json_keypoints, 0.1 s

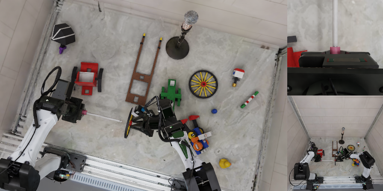R 237 29 80, -25 85 -46, -87 2 49, 26. L 234 264 90, 2 -26 -97, -100 -1 -1, 20. Camera 236 -15 1139, 13 3 -99, 24 -97 0
{"right": {"points": [266.9, -72.6, 135.3, 257.1, 29.0, 68.3, 217.2, 29.8, 90.9]}, "left": {"points": [232.2, 295.0, 206.1, 214.2, 263.5, 90.0, 253.9, 263.9, 90.5]}}

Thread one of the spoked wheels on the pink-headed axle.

{"right": {"points": [267.5, -69.7, 136.6, 251.5, 33.0, 74.2, 222.3, 33.0, 90.9]}, "left": {"points": [232.2, 295.0, 206.0, 220.8, 263.6, 90.0, 247.2, 263.8, 90.3]}}
